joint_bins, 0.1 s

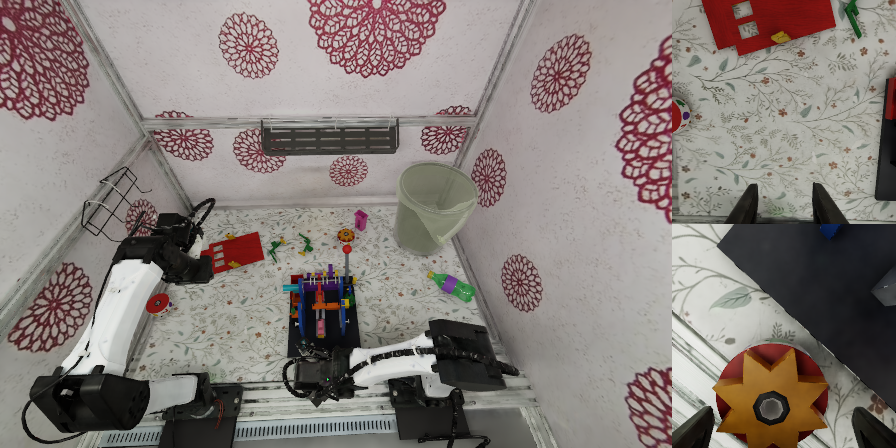R joints 86 88 45 -35 12 42, 54 -23 38, 25 20 -95, 69 -73 2, 94. L joints 0 76 79 -75 0 -2, 269 303 233, 31 0 -95, 2 -100 1, 34. Camera -116 -46 884, 65 -3 -76, -4 -100 0

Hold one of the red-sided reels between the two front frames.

128 129 128 130 128 127 253 128 128 128 128 128 128 91
